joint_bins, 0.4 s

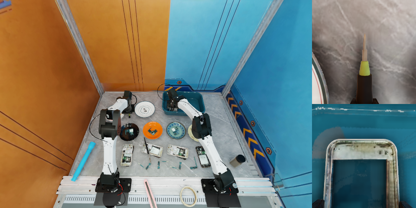R joints 24 156 143 -47 15 24, 593 -86 19, 54 -5 -84, -7 -100 1, 69. L joints -4 133 103 -42 -5 -13, 521 288 14, 34 7 -94, 18 -98 -1, 13. Camera -125 64 874, 65 0 -76, 1 -100 0

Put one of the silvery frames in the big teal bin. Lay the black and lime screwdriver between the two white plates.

128 127 127 130 128 128 170 128 128 128 128 128 128 18
